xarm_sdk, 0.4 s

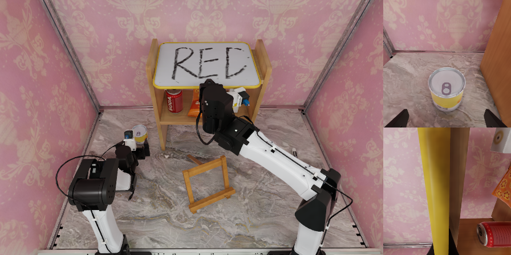R 442 5 433, 100 0 -3, -3 0 -100, 6. L 464 315 86, 97 2 -23, 2 -100 0, 91. Camera -113 62 882, 63 0 -77, 0 -100 0
right.set_servo_cartesian([442.2, 4.9, 433.2, -91.7, -0.1, -89.9])
right.set_gripper_position(60)
left.set_servo_cartesian([463.5, 314.6, 85.5, 179.2, -76.7, 2.0])
left.set_gripper_position(838)

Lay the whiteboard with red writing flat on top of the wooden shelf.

right.set_servo_cartesian([442.1, 2.1, 435.2, -91.8, 0.0, -91.4])
right.set_gripper_position(0)
left.set_servo_cartesian([463.6, 314.7, 85.5, 178.8, -76.7, 2.4])
left.set_gripper_position(846)
